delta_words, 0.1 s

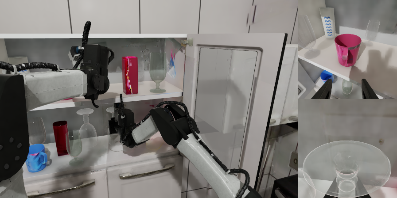R -167 401 918, -41 3 91, 91 -2 41, 25. L -249 160 657, -63 19 76, 77 -3 64, 47. Camera 528, 0 31 95, 100 0 0

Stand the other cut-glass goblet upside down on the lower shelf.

R left 5 down 20 away 18 tipnear 1 ccw 1 tipleft 1 close 25 L left 12 down 10 away 14 tipnear 3 ccw 2 tipleft 1 close 1
